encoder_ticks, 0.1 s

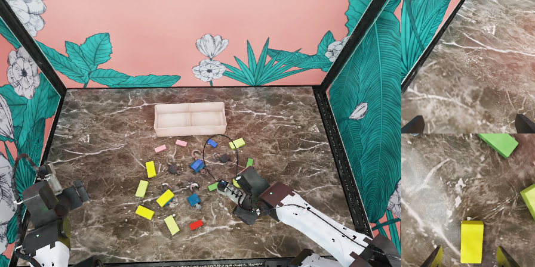R joints 37 77 44 -44 -5 -20, 196 -142 53, 13 21 -97, 83 -56 -1, 55. L joints 21 46 30 -26 1 0, 247 411 138, 68 30 -67, 41 -91 0, 91. Camera -10 3 920, 49 -2 -87, -3 -100 0
2473,2923,2545,1552,1988,1826,55,2284,2568,2391,1752,2055,2045,91

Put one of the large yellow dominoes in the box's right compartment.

2466,2918,2525,1587,1984,1808,55,2284,2568,2391,1752,2055,2045,91
